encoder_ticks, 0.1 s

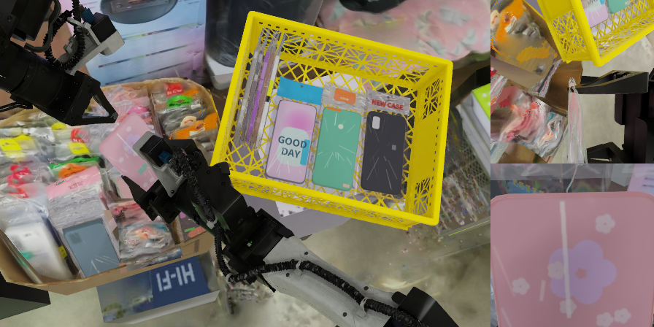R joints 46 83 40 23 -3 -1, 296 7 165, 62 71 -35, 75 -66 0, 76. L joints -23 116 124 -85 38 6, 340 52 246, -8 -63 -77, -53 -63 57, 0. Camera 51 -79 928, 30 -8 -95, -3 -100 8
2569,2996,2499,2311,2015,2036,76,1782,3362,3461,1077,2478,2117,0

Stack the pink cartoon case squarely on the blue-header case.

2569,2997,2499,2312,2014,2036,67,1783,3359,3450,1083,2477,2121,0
